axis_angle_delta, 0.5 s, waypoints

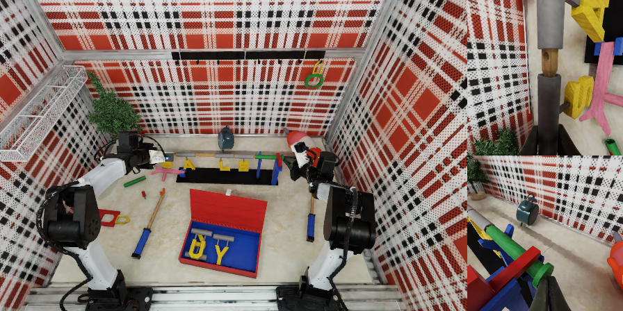R 472 -283 152, 76 59 -27, 62 -79 0, 0. L 510 258 148, 72 -23 -66, -67 4 -74, 18. Camera -124 -61 882, 65 -1 -76, -1 -100 0

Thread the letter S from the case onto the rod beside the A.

right position: 0.1 -0.1 0.1; rotation: 0.18 -0.92 0.35 0.3
left position: -0.2 0.6 0.0; rotation: 0.54 -0.04 0.84 0.6; gripper: 1.3
